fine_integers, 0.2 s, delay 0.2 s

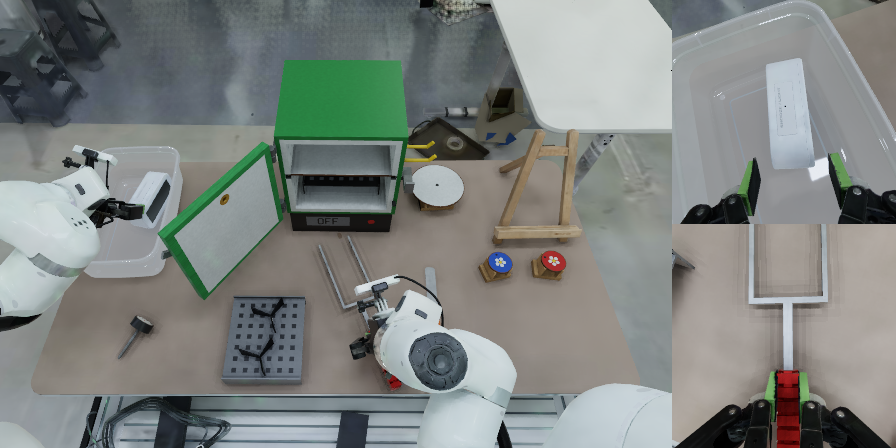R 290 -69 29, 41 15 -90, 35 -94 0, 21. L 558 477 102, 61 -12 -79, -22 -98 -2, 65. Camera 1 -1 867, 56 1 -83, 1 -100 -1
29029,-6873,2938,-29436,-5254,-6718,2120,55802,47727,10172,29024,-3316,10082,6535

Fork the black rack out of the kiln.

28979,-6777,5051,-29416,-5262,-6789,0,55807,47740,10184,29024,-3319,10071,6548
